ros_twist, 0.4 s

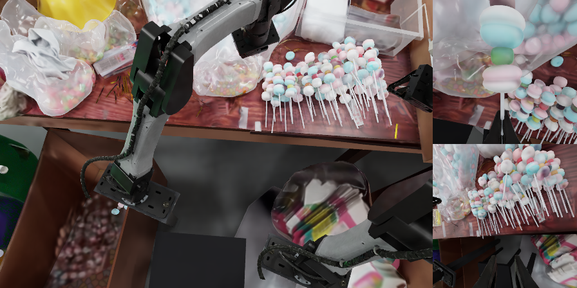R 391 -244 241, 34 46 -82, 16 -89 -43, 22. L 437 87 139, 21 3 -98, 67 -73 12, 3. Camera -65 -25 814, 32 14 -94, 40 -92 0

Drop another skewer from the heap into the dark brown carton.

right_twist: {linear: {x: 0.000, y: 0.000, z: 0.000}, angular: {x: 0.00, y: 0.00, z: 0.00}}
right_gripper: {position: 0.022}
left_twist: {linear: {x: -0.078, y: 0.380, z: 0.056}, angular: {x: -0.01, y: -0.03, z: 0.99}}
left_gripper: {position: 0.001}
